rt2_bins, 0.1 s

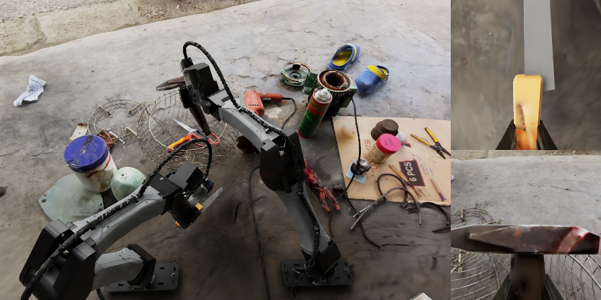R 558 134 202, 74 44 -51, 48 -87 -6, 30. L 162 124 62, 13 -14 -98, -74 -68 0, 20. Camera -147 36 861, 57 -3 -82, -3 -100 2

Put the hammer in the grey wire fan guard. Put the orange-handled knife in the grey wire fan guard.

0 125 126 114 121 135 131 255 128 128 128 128 128 128 255
